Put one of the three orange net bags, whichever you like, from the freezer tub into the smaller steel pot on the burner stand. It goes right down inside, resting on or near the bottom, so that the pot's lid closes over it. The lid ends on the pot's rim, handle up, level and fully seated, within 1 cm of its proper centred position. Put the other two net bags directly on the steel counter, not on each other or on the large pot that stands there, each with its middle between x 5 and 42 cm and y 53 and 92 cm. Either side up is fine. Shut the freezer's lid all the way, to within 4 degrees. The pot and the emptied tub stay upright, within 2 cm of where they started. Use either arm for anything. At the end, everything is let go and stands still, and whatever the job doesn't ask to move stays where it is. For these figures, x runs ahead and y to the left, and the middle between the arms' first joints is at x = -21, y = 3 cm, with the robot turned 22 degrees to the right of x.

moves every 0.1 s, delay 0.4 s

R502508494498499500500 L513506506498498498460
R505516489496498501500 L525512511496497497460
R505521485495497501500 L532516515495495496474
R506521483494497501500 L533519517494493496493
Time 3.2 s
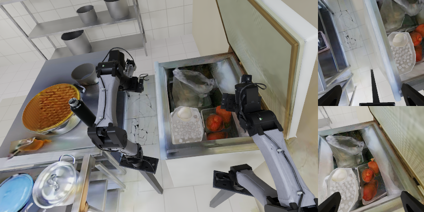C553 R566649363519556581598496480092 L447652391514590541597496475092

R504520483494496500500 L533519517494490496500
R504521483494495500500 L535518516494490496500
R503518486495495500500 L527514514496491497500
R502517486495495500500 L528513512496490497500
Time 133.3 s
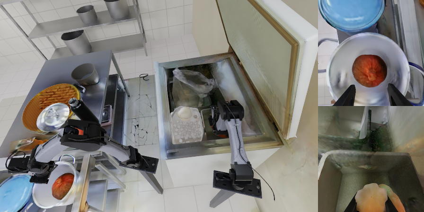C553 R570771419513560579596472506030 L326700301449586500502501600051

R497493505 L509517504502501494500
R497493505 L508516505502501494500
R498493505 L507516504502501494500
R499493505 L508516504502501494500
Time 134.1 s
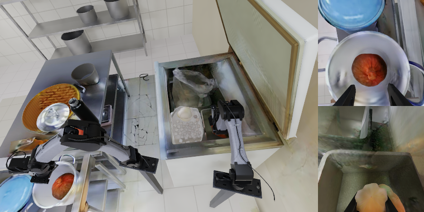C553 R569771419512561578596473507030 L326700301449586500502501600051

R500493505 L507515505502501494500
R500493505 L507516505502501494500
R500493505 L507516504502501494500
R500493505 L508516504502501494500
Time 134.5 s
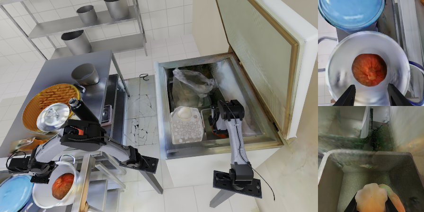C553 R569771419512562578596473507030 L326700301449586500502501600051

R500493505503500500540 L509501504502501494500
R500493505503500500540 L511486505502501494500
R500494505503500500537 L511475505502501495500
R501503499501501499506 L504463510501502498500
R502511494 L501457516501503500500
R502512493 L499454520501504500500
R502512493 L502466519502504500500
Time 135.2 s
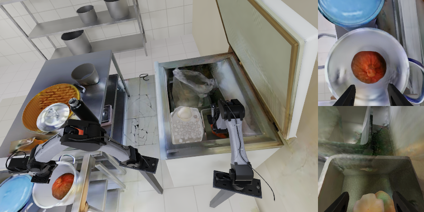C553 R569767421511560579596473507069 L328699302452588500502501600051

R502512493 L498477525502505500500
R502512493 L494486532503506500500
R502512493 L486485541503507502500
R502512493 L486489534503506502500
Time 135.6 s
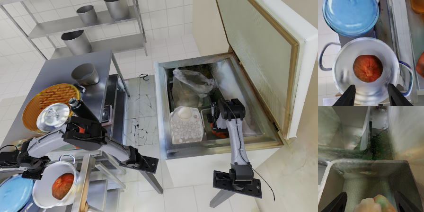C553 R569766422511559580596473507073 L324685305449586501505501600051

R500504494 L485495533503505501500
R498496495497500500500 L484499534503505500500
R496488496497500500500 L480500539503506501500
R496484500 L483504534503505499500
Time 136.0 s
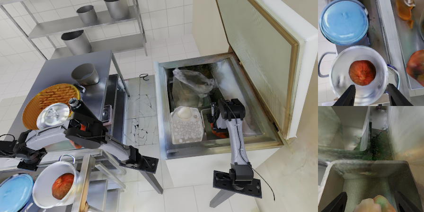C553 R569765422511558581596473507073 L321678315445583506512502599051

R495474504 L484505534503505500500
R495471503 L483503535503504501500
R496472499496501499500 L481501541503505502500
R497480497496501499500 L482500535503505502500
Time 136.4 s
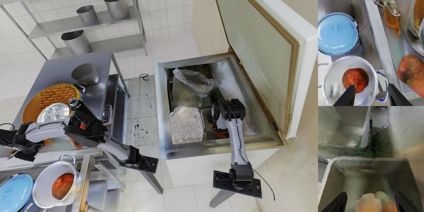C553 R568764421510559580596474507073 L317675326442581511519501598051

R497479494495502499500 L482500535503504503500
R497478490495502499500 L482499536503504503500
R497472489494502499500 L479498542503505504500
R498475493496502499500 L480499537503504504500
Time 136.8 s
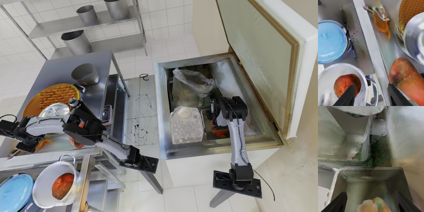C553 R567755423509557582596474507073 L314673335442580515524499597051

R498472491496502499500 L482500537503504504500
R498473485495502499500 L483499537503504504500
R497470480494502499500 L481496543503505505500
R498474485495502499500 L483497537503504505500
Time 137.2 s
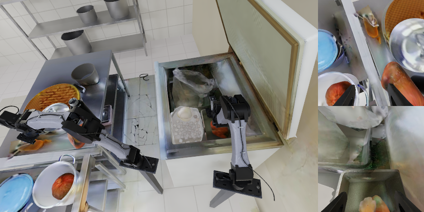C553 R565744422509557582596474507073 L311671348440577521531498595051

R499473484495502500500 L484498539503504505500
R499475479494503500500 L485499539503503504500
R499473473493503501500 L484498545503504505500
R499478478494502501500 L486500539503503504500
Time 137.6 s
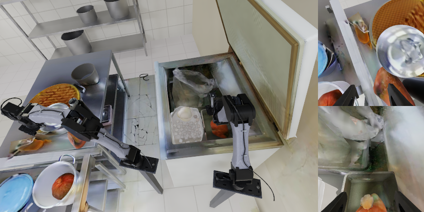C553 R563732420509556582596474507073 L309668360439575527537497593051

R501480475494503503460 L488506539503503504500
R502484468493504505460 L488509538502502504500
R502483460491505506460 L487512544502502504500
R502486469493504505466 L487511537502501504500
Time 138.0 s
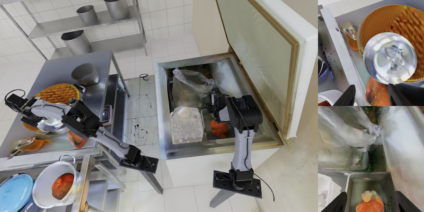C553 R562721416509556583597475506073 L308666372439572533543495590051

R503488467493505508476 L488517536502500504500
R504495460492506510500 L488523533501498504500
R505497451491506513500 L488531536501497503500
R505497462492505511500 L489535529
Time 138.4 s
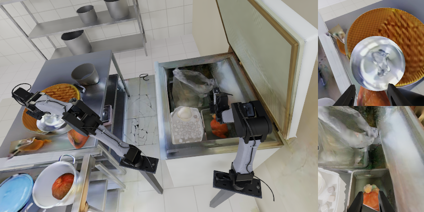C553 R562713409509557582598480504014 L309667382439570537547494588051

R506498462493506512500 L490533519
R507502458492506514500 L489524506499497500500
R508504448491507516500 L489517501499497501500
R506503461492505513500 L489516500499497501500
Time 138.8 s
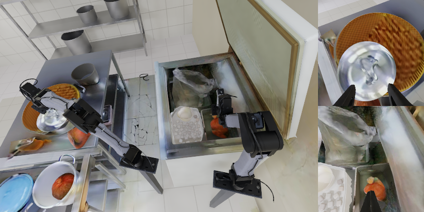C553 R562707398507559581599488499000 L309669393437567540549494587051

R504503462492505513500 L490517500499497500500
R503505458491505514500 L491517500499497500500
R505505448490506516500 L491518500499497500500
R504505459491505513500 L491518500499497500500
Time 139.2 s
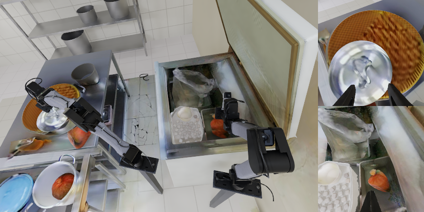C553 R564703387505560580600501493000 L309672397438567540549494587051

R502507459490504514500 L491517500499497500500
R501511454488504516500 L491516500
R503509446488505517500 L491516500
R500509457490504514500 L492516500
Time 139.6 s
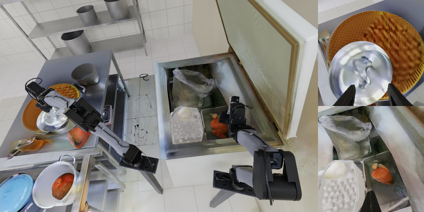C553 R567698376502559581598515487000 L309672397437567540549494587051

R498511456489503515500 L492517500
R498515452487503517500 L492517500
R501511447488505518500 L492516500
R502509446490506519500 L492514500
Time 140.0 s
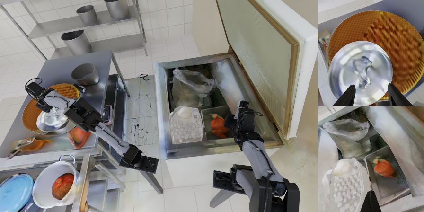C553 R569695367500559581595525481000 L309672397437567540549494587051

R501511446491506520500 L492514500
R496512458491503517500 L492514500
R493510465494501515500 L492514500
R493506469497501514500 L492514500
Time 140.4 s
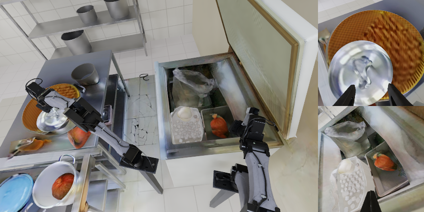C553 R573692353500560580588538472000 L309673397438567540549494587051

R502501469500505513500 L493515500
R502499471501505512500 L494514500
R497496476503502511500 L497511500
R494494482504499510500 L498505500
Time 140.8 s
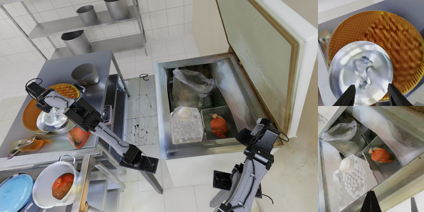C553 R577694343502563578579547461000 L308672397437567539548494587051

R491494487504498509500 L498502500
R486493494504495507500 L499502500
R487491496505495505500 L499502500
R489491496505497505500 L499502500
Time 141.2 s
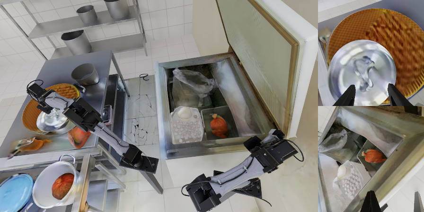C553 R585696332511563577566553447000 L307676397436567538547494588051

R493491495505499506500 L499502500
R492491496504499506500 L499502500
R492490497505499506500 L499502500
R492489498505500506500 L499502501
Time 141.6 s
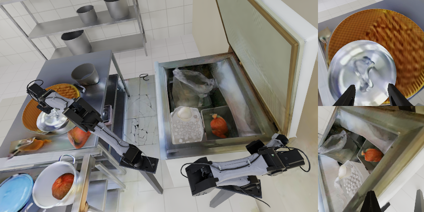C553 R586697329510562578564555447000 L307676397436567538547494588051

R491490499505499507500 L499502500
R489489502505498506500 L499502500
R489489503505497506500 L499502501
R489489504505498505500 L499502501
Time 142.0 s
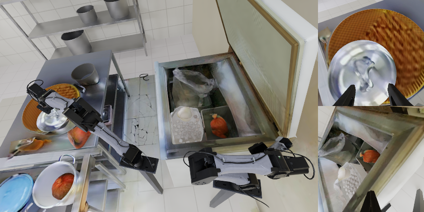C553 R587697327512562577562556445000 L307676397436567538547494588051

R489489504505498506500 L499502501
R489489504505499506500 L499502501
R489489504505499506500 L499502501
R489489504505499506500 L499502501
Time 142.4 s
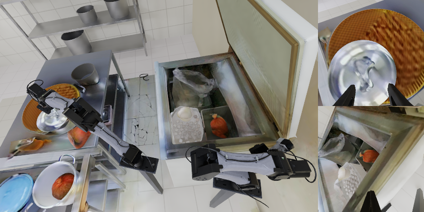C553 R588697326511562577562556446000 L307676397436567538547494588051

R489489504505499506500
R490489504505499506500
R490489504505499506500 L500498500
R490489504505499506500 L500498500
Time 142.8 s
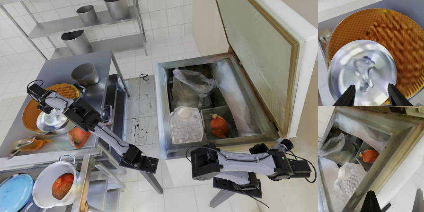C553 R587697326511562578562556446000 L307676397437568538547495588051

R490489504505499506500 L500498500
R490489504505499506500
R490491504504499506500
R490495503503499505500
R491498502502500505500
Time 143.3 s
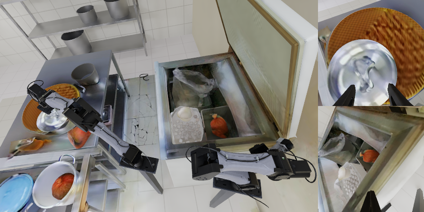C553 R587697326511562578562557446000 L307677397437568538547495588051

R493500501501500504500
R494500500500500504500
R494500500500500503500
R494500500500500503500
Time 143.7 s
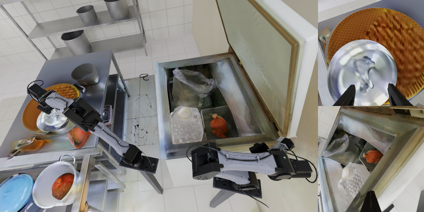C553 R586694327510559580562560448000 L306677397436567538547495588051

R494500500500500503500
R494500500500500503500
R494500500500500503500
R495500500500500503500
R495500500
R496500500
R496500500
R497500500
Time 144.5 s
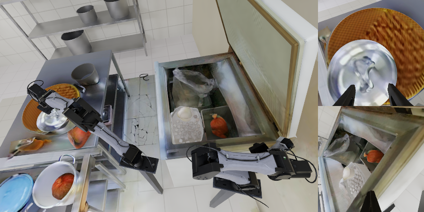C553 R586694327509559580561560449000 L306677397436567538547495588051

R497500500
R498500500
R498500500
R498500500
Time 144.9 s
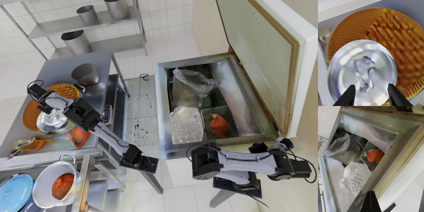C553 R585695327508559580560561449000 L306677397436567538547495588051

R498500500
R498500500
hold
hold
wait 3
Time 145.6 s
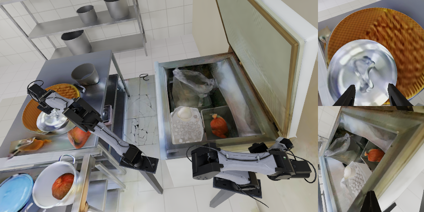C553 R585695327508559580560561449000 L307677397437568538547495588051

hold
L494506502
L489514504
L484522506
L480530507
L478533507
L476529507501501500500
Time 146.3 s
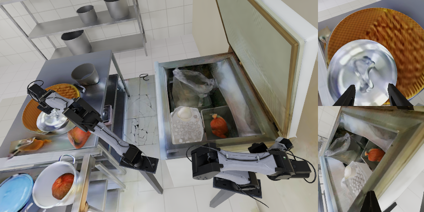C553 R585695327507559580560562449000 L306676397436567538547495588051

L475522507
L474519506503501503500
L481512505502501503500
L487507504
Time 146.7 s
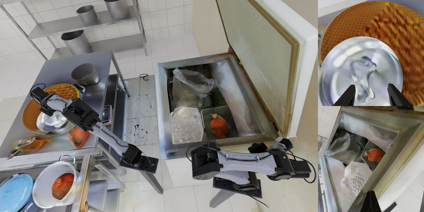C553 R585695327507559580560562449000 L303687399438569537546495588051

L491501504
L492499504
L493500504502502501460
L493501504502502501460
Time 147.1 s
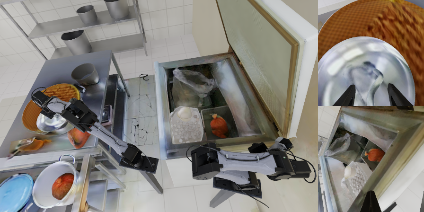C553 R585695327507559580560562449000 L298692399437568537546494589051

L493501503501501501469
L494503502500501500482
L494503502500501500482
L493503502500501500482
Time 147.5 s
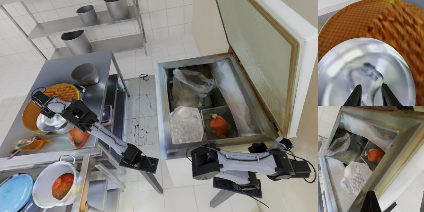C553 R585694327508559580560562449000 L298692400436567537546494589026

L494485501501501502490
L494467501501501503490
L494452489502502504490
L492439479502502506490
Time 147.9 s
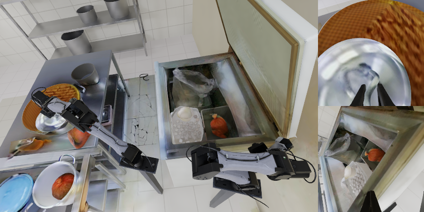C553 R585694327508559580560562449000 L297691400436567538546494589019

L493450464502503506490
L496458455501504505490
L499460453501505506490
L503457471502506507490
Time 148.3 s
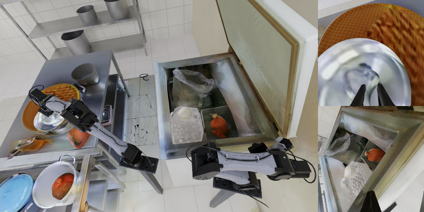C553 R585694327508559580560562449000 L297687399436567538546494589019

L505456476502508508490
L506458475502509508490
L508462469502510508490
L504461475502508509490
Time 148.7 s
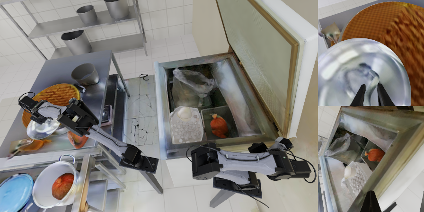C553 R585694327508559580560562449000 L294686384437570534543494590019

L502460471502507510490
L502458471503508511490
L505459469503509511490
L502457477503508512490
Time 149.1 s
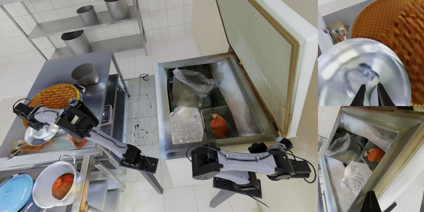C553 R585694327508559580560562449000 L296687371440572535545494589019

L502456475503508513490
L504457475502509513490
L507459471502510512490
L503458478502509512490
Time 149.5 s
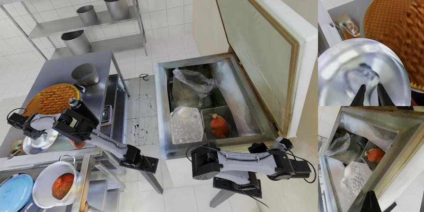C553 R585694327508559580560562449000 L297688359442573535546494589019

L505460476502509512490
L510463476502510511490
L514465472502510510490
L509464479502509511490
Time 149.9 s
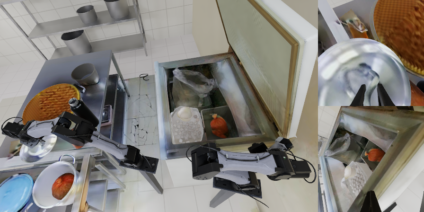C553 R585694327508559580560562449000 L299687347442573536547495588019

L512465477501509510490
L516468478501511509490
L521470475501512509490
L518471481501511508490
